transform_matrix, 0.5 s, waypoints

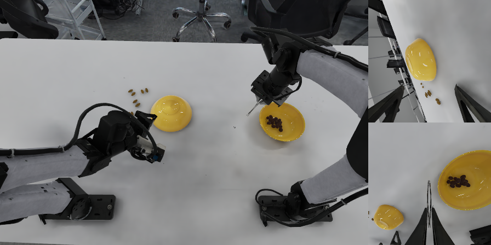R 314 -236 113, 15 4 -99, -65 -75 -13, 7. L 242 125 52, 62 -47 -63, -50 39 -77, 91. Camera -81 2 715, 46 1 -89, 1 -100 -1
right matrix: 0.741 -0.654 0.151 0.314 -0.666 -0.745 0.037 -0.236 0.089 -0.128 -0.988 0.113; gripper: 0.007
left matrix: -0.608 -0.500 0.616 0.242 -0.794 0.387 -0.469 0.125 -0.004 -0.775 -0.632 0.052; gripper: 0.091

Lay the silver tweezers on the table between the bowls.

right matrix: 0.886 -0.455 0.085 0.317 -0.460 -0.887 0.049 -0.123 0.053 -0.082 -0.995 0.092; gripper: 0.002
left matrix: -0.608 -0.499 0.617 0.242 -0.794 0.387 -0.469 0.125 -0.005 -0.775 -0.631 0.051
